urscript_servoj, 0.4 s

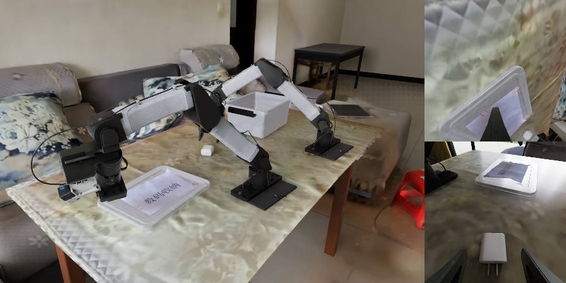R joints 31 140 105 -52 -65 -88, 320 138 55, -45 79 -43, 87 50 2, 72. L joints 78 138 125 -79 29 4, 175 662 83, 48 -13 -87, 84 -23 49, 0. Camera -533 988 553, 64 -66 -39, -71 -70 0
servoj([0.5345, 2.4365, 1.8288, -0.9138, -1.1323, -1.5332]) # right
rq_move(57) # right
servoj([1.3632, 2.4004, 2.1786, -1.3859, 0.5137, 0.0725]) # left
rq_move(255) # left

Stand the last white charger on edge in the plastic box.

servoj([0.5564, 2.4389, 1.7351, -0.7592, -1.1297, -1.4609]) # right
rq_move(56) # right
